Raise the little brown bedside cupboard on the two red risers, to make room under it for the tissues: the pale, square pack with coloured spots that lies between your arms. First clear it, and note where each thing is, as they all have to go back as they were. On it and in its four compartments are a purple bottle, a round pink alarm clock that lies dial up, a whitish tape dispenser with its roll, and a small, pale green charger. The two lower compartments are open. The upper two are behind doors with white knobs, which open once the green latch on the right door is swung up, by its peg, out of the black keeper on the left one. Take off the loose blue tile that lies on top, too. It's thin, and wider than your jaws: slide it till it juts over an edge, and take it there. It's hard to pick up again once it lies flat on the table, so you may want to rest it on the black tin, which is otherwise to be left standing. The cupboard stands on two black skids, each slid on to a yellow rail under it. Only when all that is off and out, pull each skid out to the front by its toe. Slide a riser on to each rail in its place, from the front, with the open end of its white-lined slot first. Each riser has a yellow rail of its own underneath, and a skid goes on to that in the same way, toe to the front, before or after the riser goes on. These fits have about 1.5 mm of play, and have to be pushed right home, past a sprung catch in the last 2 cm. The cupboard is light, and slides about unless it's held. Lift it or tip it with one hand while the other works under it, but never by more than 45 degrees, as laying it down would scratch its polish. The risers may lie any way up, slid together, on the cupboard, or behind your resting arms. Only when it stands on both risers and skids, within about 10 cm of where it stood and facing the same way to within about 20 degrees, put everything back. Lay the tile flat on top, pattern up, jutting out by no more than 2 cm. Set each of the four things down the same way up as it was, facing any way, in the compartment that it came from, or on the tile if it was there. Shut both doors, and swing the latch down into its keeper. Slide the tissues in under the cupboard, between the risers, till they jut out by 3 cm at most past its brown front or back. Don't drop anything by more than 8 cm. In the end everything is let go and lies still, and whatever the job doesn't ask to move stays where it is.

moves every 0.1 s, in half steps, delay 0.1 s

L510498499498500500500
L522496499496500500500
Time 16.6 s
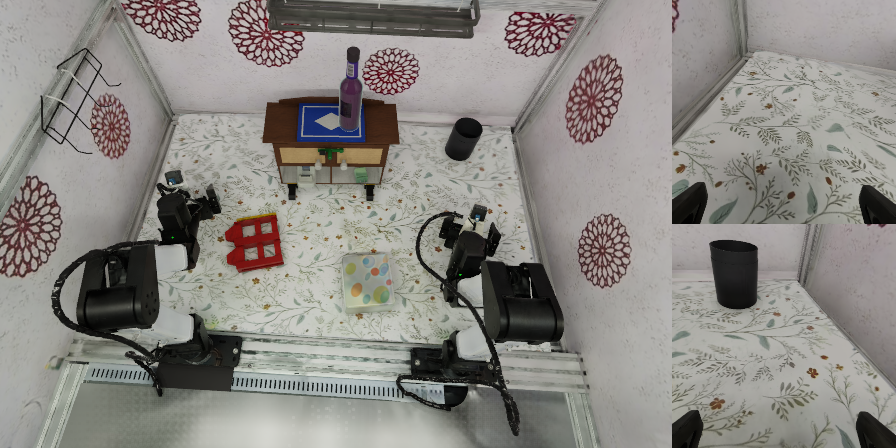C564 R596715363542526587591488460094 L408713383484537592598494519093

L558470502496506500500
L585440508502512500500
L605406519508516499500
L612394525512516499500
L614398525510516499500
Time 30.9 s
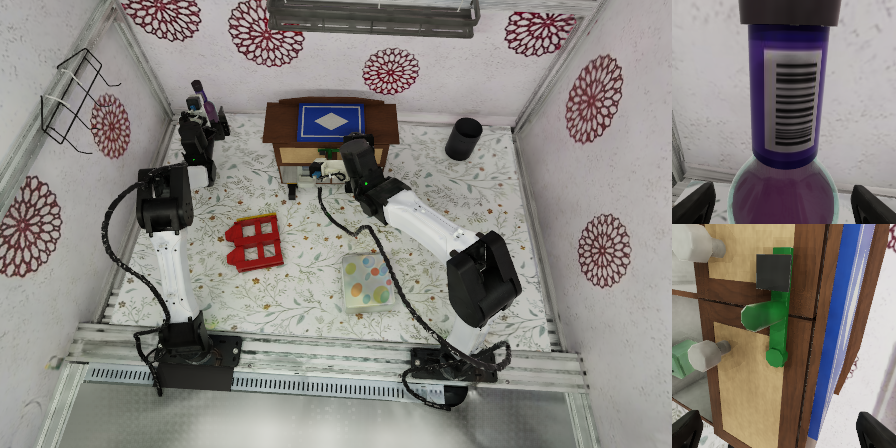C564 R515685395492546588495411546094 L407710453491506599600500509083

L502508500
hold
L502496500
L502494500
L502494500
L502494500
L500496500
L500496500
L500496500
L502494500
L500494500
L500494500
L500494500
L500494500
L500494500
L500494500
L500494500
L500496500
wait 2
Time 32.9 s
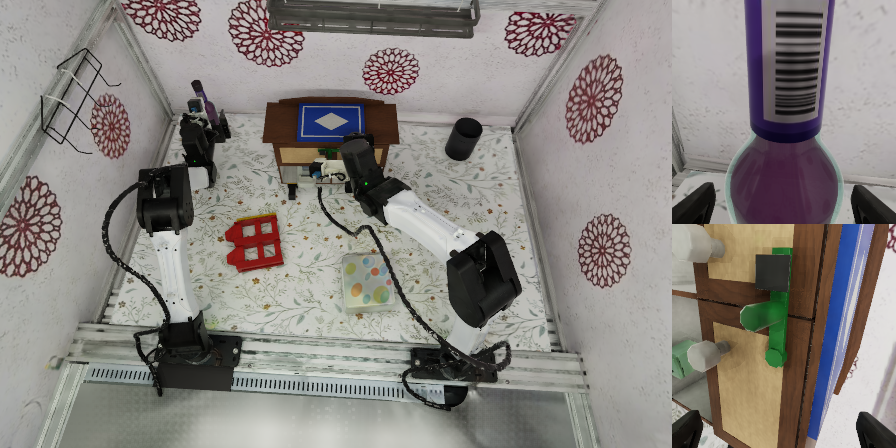C564 R515685395492546588495411546094 L407712452491508599600500509083

R500500506 L499492490504500500500
R501502514 L501486482
R504508530 L505480456
R503516542498500500500 L506460437508500499500
R509522542 L506442437510500501500
R508524536 L505430454512500501500
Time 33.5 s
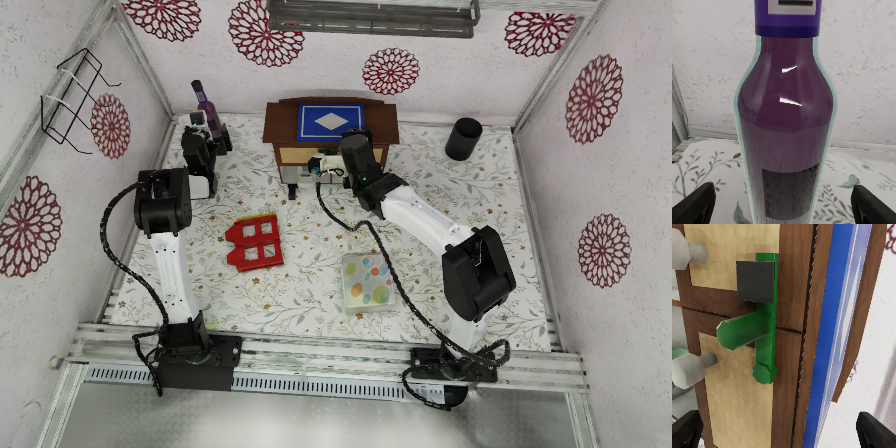C564 R515686399492546589496411546094 L408718444491514599600500509083

R505524518 L503436478514500501500
R501522508 L499452490510500501500
R500524504 L500464498508500499500
R502530500 L500468500506500500500
R504540498 L500468502506500500500
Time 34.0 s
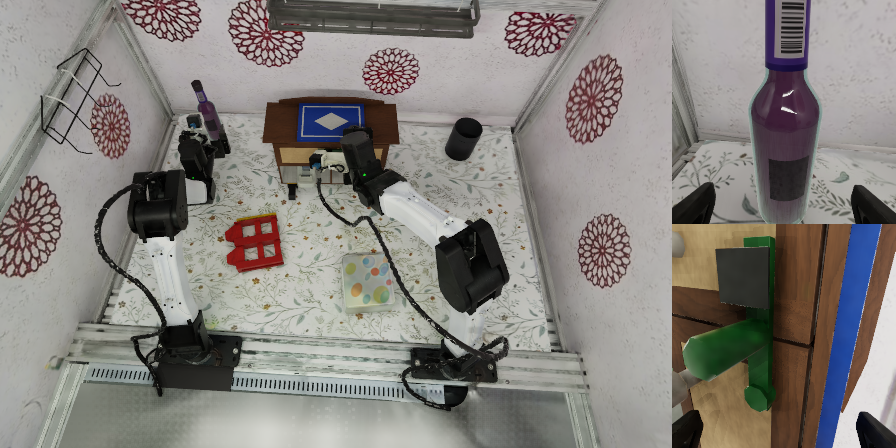C564 R515688403492545589498411545094 L408714439491511599600500509083

R506544494496500494500 L500466502506500500500
R506538496494500494500 L500468502506500500500
R506530496496500496500 L500474502
R508526495496500496500 L500488500
R506524494
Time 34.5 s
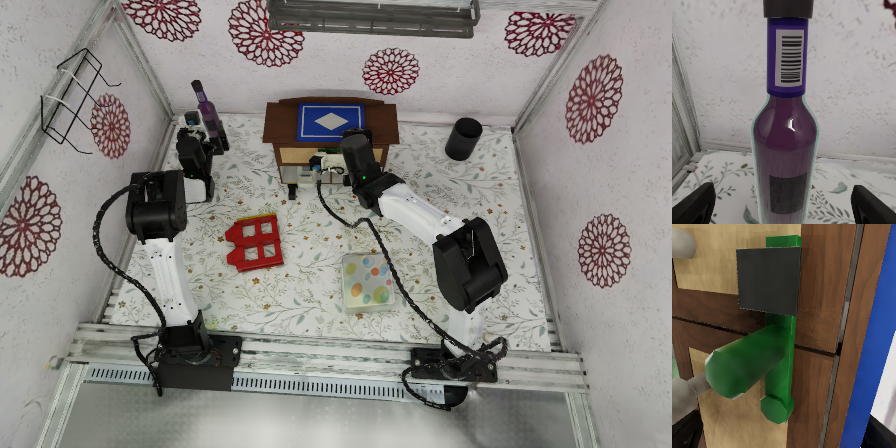C564 R515690403491545589498410545094 L408710439491508599600500509083

R506526494496500494500
R506522494496500496500
R506520496494500494500
R506520494494500494500
R506520494494500494500
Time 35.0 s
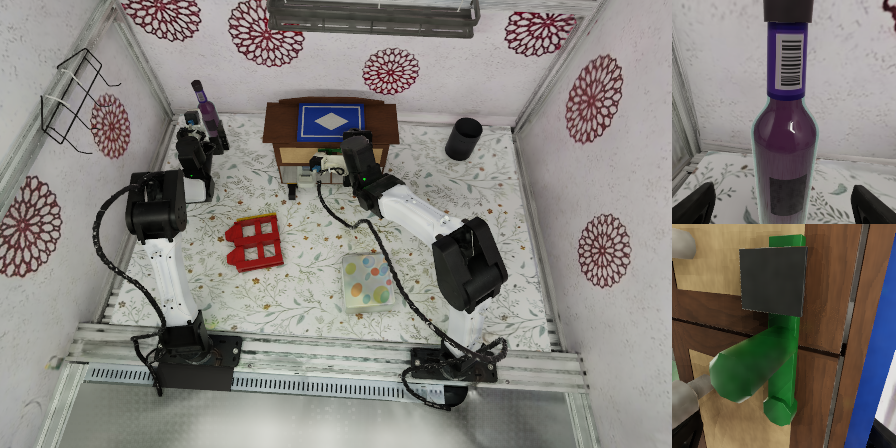C564 R515691403491544590498410544094 L408709439491508599600500509083

R506520494494500494500
R506520494494500496500
R504518494494500496500
R504518494494500496500
R504516494494500496500
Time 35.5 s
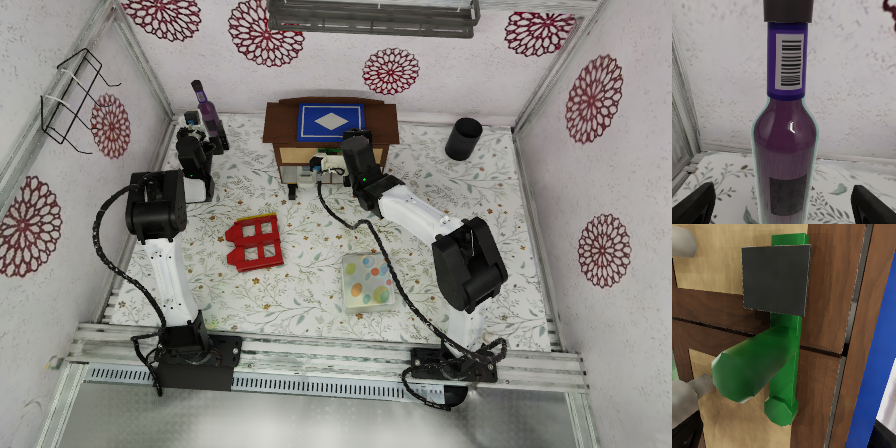C564 R515691403491543590498410543094 L408709439491508599600500509083

R504516496494500496500
R504516496494500498500
R504514496494500498500
R504514496494500498500
R504514494494500498500
R503514490494500496500
R505514484494502496500
R505514478494502498500
R504514470494500498500
R506514468494502498500
R504514464494502496500
R500514464494502496500
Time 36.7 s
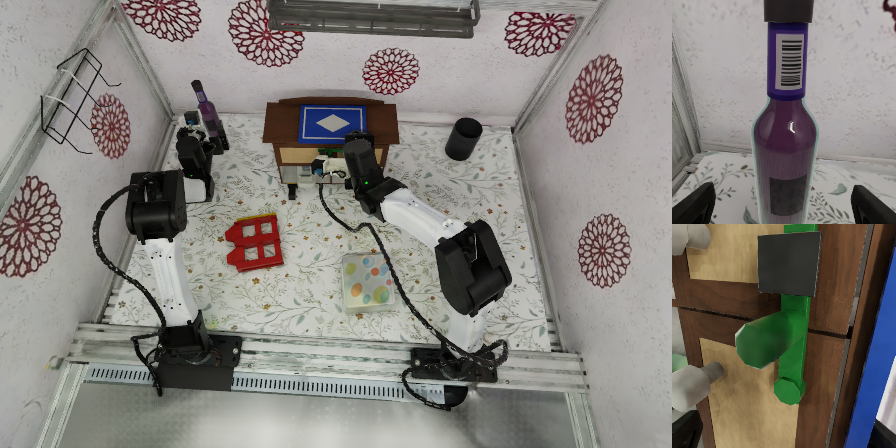C564 R516691401492543590498410543095 L408709439491508599600500509083

R498514462494500498500
R496514462494500498500
R496514462494500500500
R494512462494498500500
R492514466492498501500
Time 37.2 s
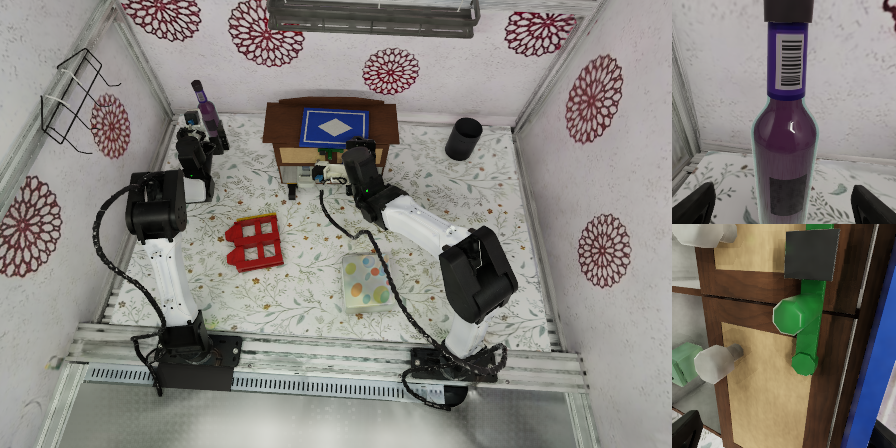C564 R517691396494543590497409542095 L408709439491508599600500509083

R492512468492498501500
R490512477492498501500
R491512479492496501500
R491512481494496500500
R491512481494496498500
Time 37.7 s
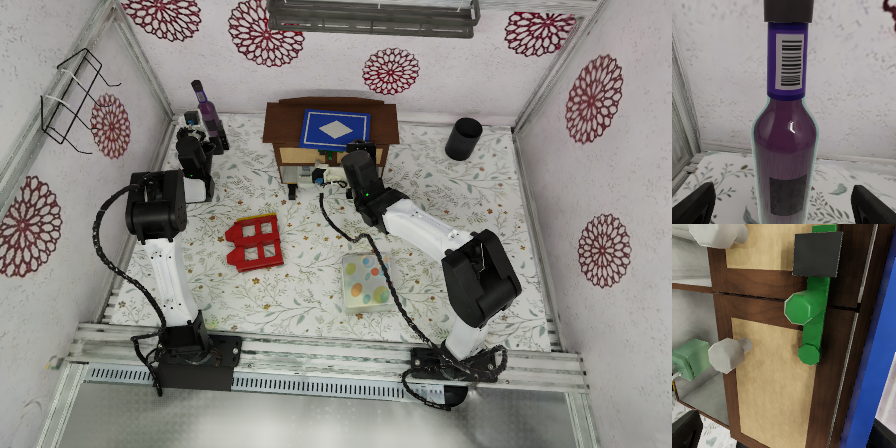C564 R517691394495543590498410543095 L408709439491508599600500509083

R491512483494496500500
R491512485494496500500
R491512485494496500500
R491512485492496499500
R489512485492496499500
R491512485492496501500
R491512485492496501500
R491512485494496498500
R491510485492496499500
R493506484490496497500
R491488489492496499500
R489470493494496500500
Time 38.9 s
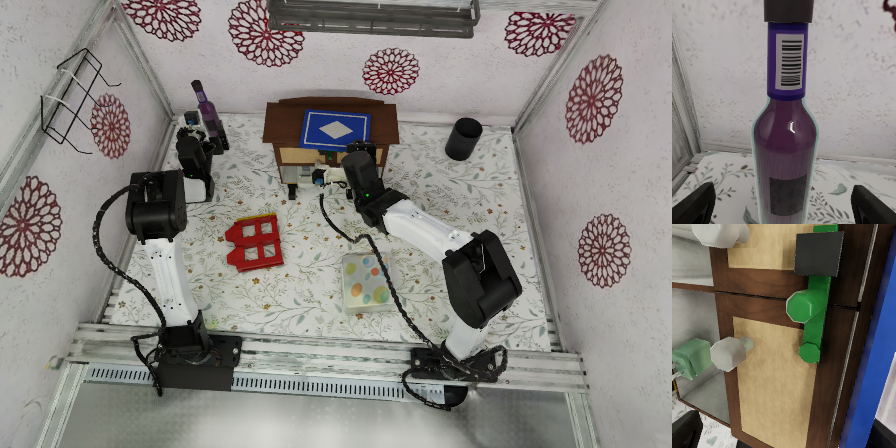C564 R517691394495543590498410543095 L408709439491508599600500509083

R487428485526500506500
R484386477559506512500
R478382463581506515500
R472374464596506520500
R469394482586504520460
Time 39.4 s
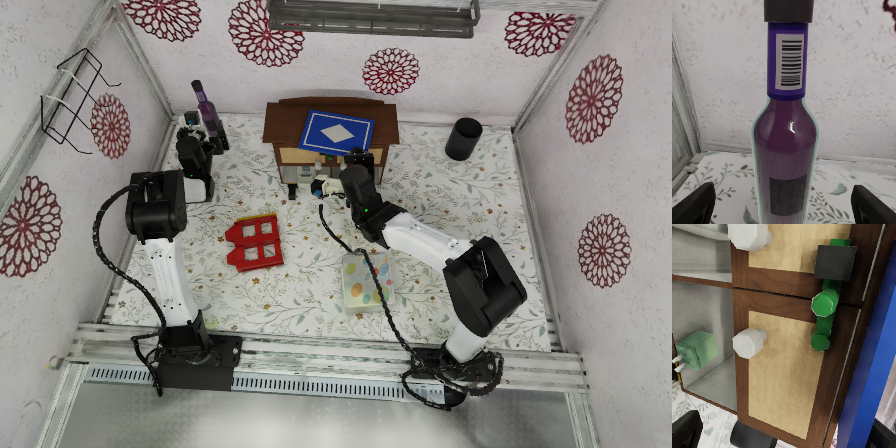C564 R517692388497533594492406533095 L408709439491508599600500509083

R468410498570502521460
R476408508556502522475
R484402507544502523495
R490388507540502527500
R490390505536502528500
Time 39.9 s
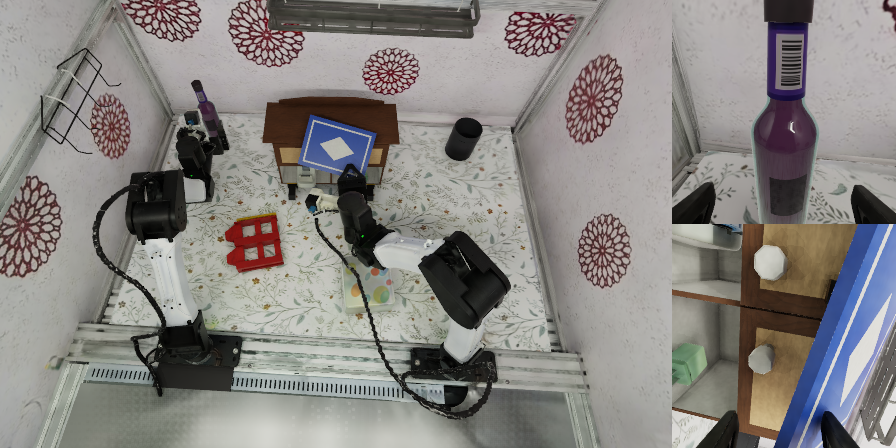C564 R513694386496515599489402515051 L408709439491508599600500509083

R492398505534502526500
R490400505532502526500
R492404505530502526500
R492410505528500524500
R494416504526500524500
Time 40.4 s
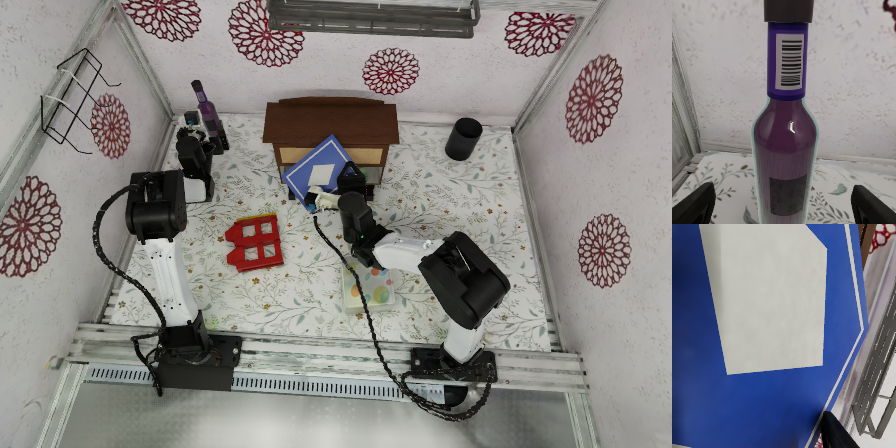C564 R513691386496511599490401511051 L408709439491508599600500509083

R496426502523500521500
R498442500517500517500
R500458500513500513500
R498478498507498508500
hold
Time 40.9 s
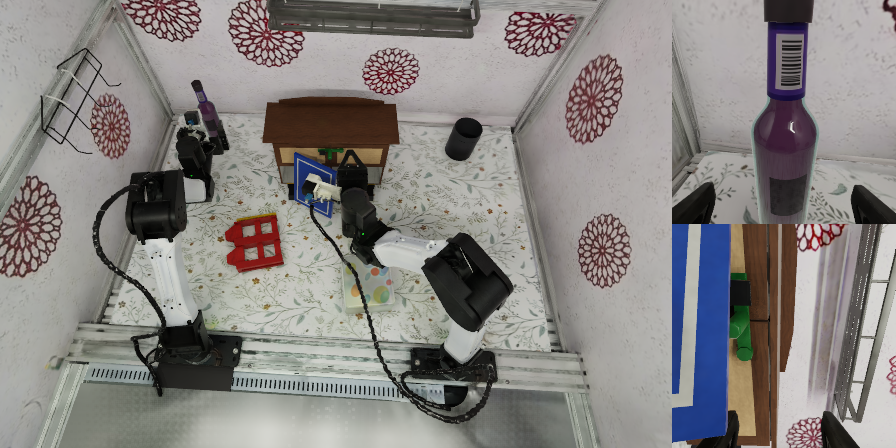C564 R512679387496499600501400499051 L408709439491508599600500509083

R498524500494498496500
R498528500492498495500
R498528500493498492500
R498528500493500492500
R500526500493500492500
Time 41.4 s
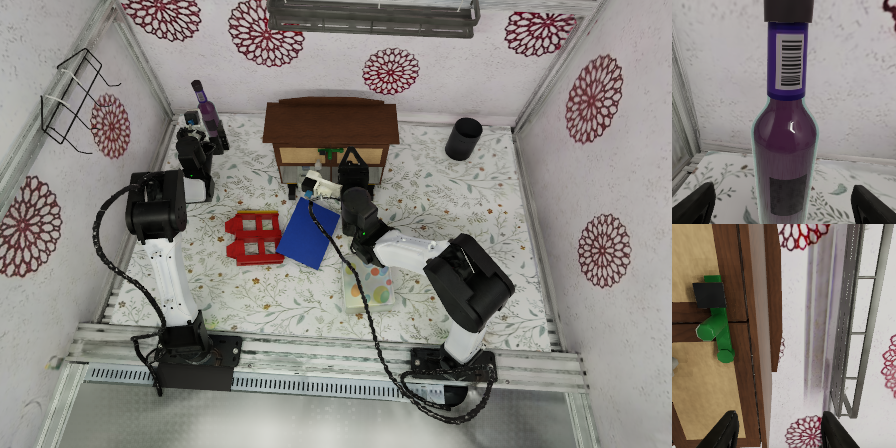C564 R512678386496497600503400497051 L408709439491508599600500509083

R500526500493500492500
R500524500494500494500
R500518500496500496500
R498512502
R498508502
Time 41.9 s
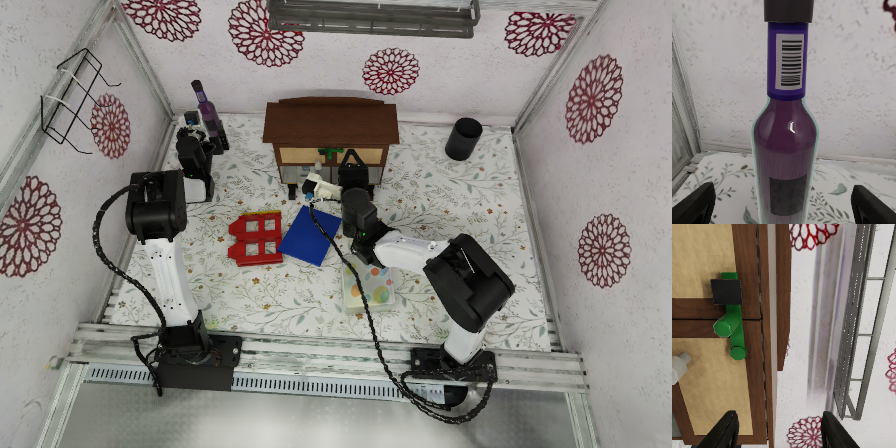C564 R512680386496499600501400499051 L408709439491508599600500509083

R498506500
hold
hold
hold
R489502489498484502506 L509492487503504510508
R480506477496470504506 L518484475505508520508
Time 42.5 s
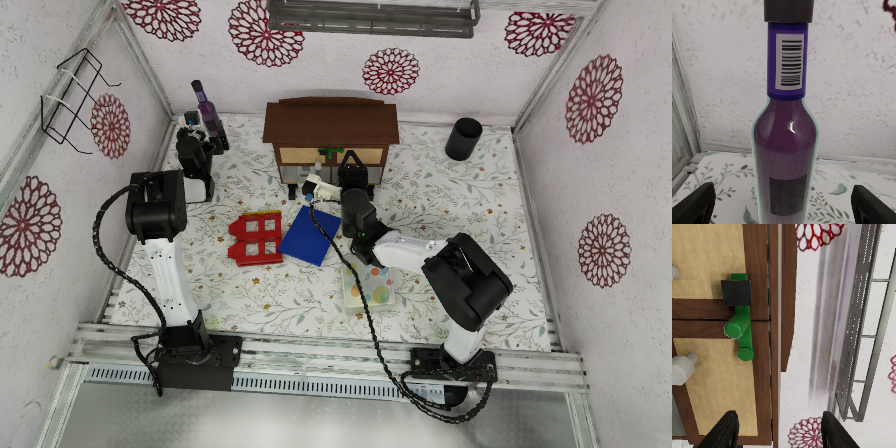C564 R512681386496500600500400500052 L408709439491507599600500509085

R478510445491446511500 L540480439504514536500
R483494421489428519500 L558464412507518550500
R491480400488418525500 L577440391510524557500
R495476392488412527500 L591420388514530561500
R495488386485410523500 L591426388514532563500
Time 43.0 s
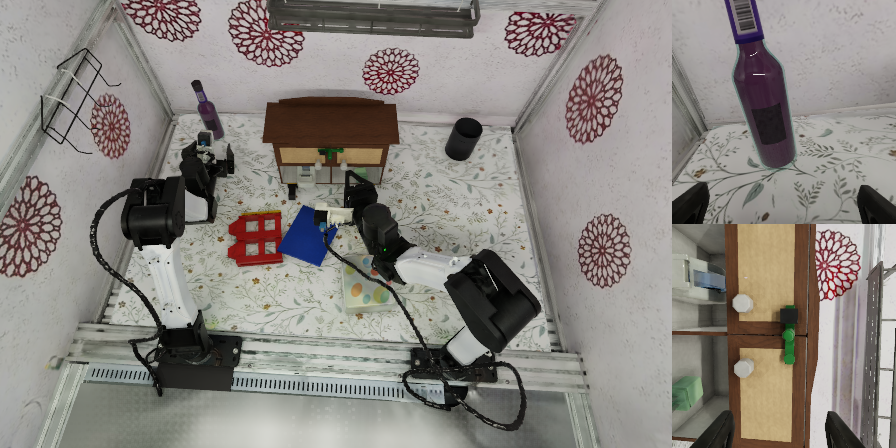C564 R511688374462509592502401511056 L415715423496513599598520501091

R494502380483408521500 L587442386510530561500
R498506382483410519500 L585458384506528562500
R504506381483412517500 L584464382504528562500
R508500409489434515500 L580468382502528562500
R512498437493454511500 L574476381500526562500
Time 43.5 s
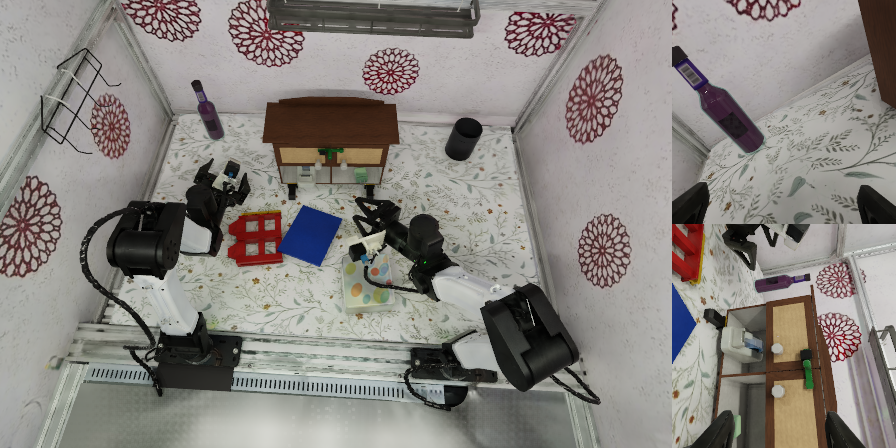C564 R516691356424511564505403524056 L431709398511515598583552483091

R503492460497472508500 L568492379494524563500
R500486476498482506500 L564508376488520563500
R499484486502490506500 L558516374486518565500
R503482492502496504500 L552522374482516567500
R504484496 L546524377484514569500
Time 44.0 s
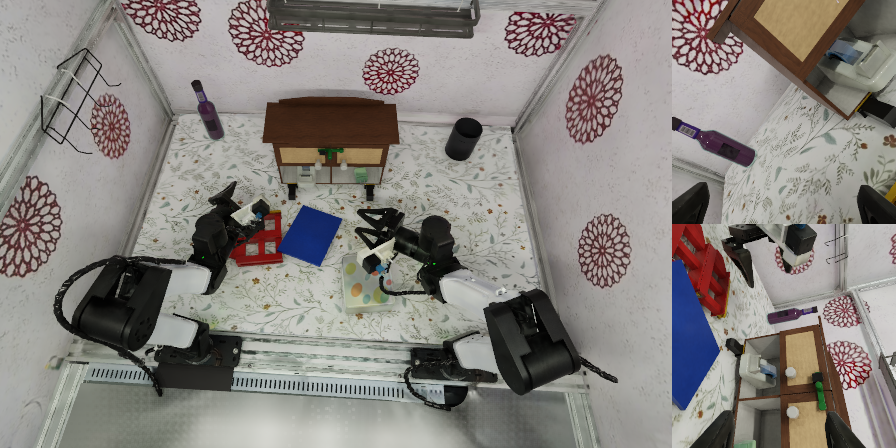C564 R516692350414511550504404528056 L448704372523520595556578470091

R506484498 L542526381487510571500
R504488500 L549538389489512571500
R504496500 L553548398491512575500
L562556410493514573500
L573548421498516566500
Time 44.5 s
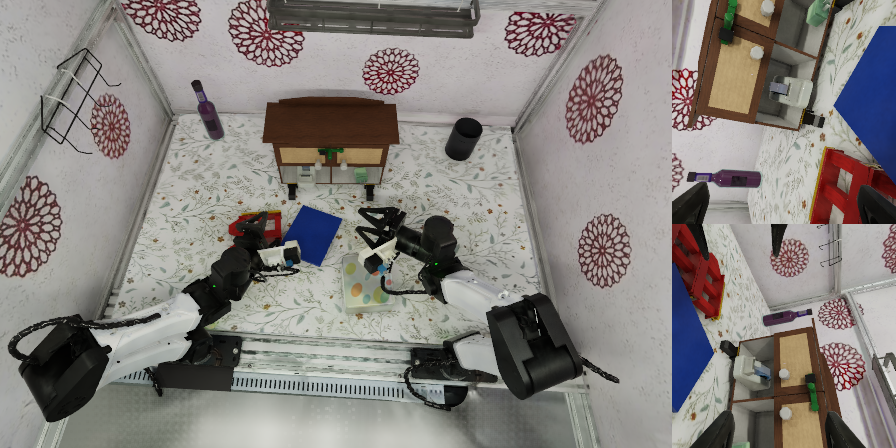C564 R517690349414509550505404527056 L467704348533529590518591463091

L564532444503514548500
L554522462506510530500
L527526484505504516500
L516518499506500502500
L506516504504498498500
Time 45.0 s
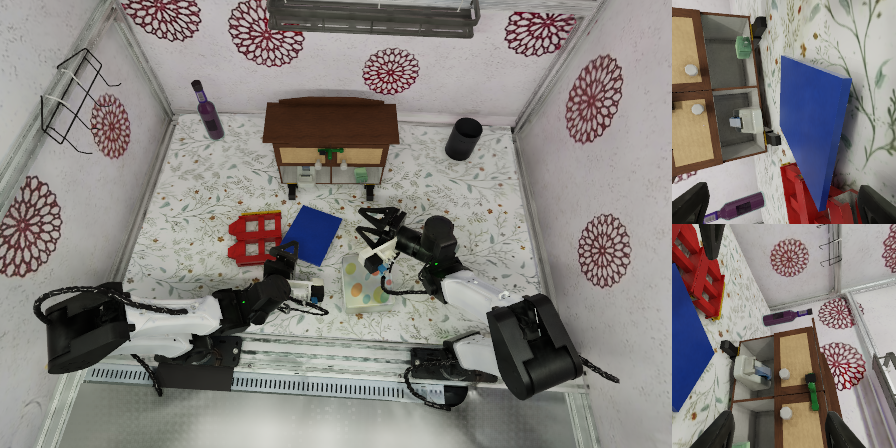C564 R517690349414509550505404527056 L479716337534541584486591461091

L498522500502500502500
L496514498
L498504498
L500494498
L498494498
